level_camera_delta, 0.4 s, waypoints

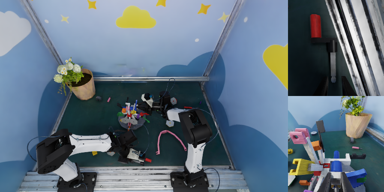R -33 722 511, -97 17 16, 16 1 99, 13. L -65 861 222, 38 91 -17, -29 -6 -96, 24. Camera 889, 0 77 63, 100 0 0

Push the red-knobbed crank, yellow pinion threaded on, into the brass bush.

R500500500500500500487 L505513499501501500499
